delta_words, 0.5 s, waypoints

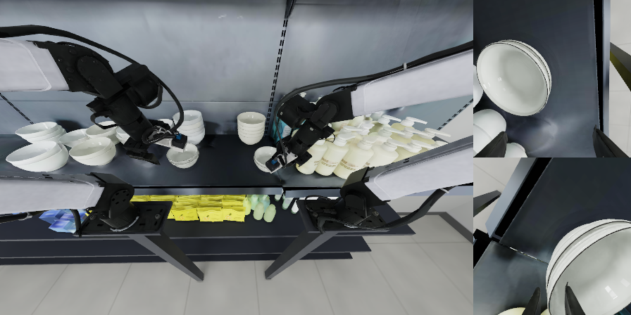R 168 336 345, -19 95 24, -59 -31 74, 20. L -237 271 329, 6 96 29, -18 29 -94, 75. Camera 394, 1 67 75, 100 -1 0

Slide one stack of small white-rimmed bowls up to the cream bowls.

R left 20 up 6 away 11 close 20 L right 3 up 8 away 2 tipaway 1
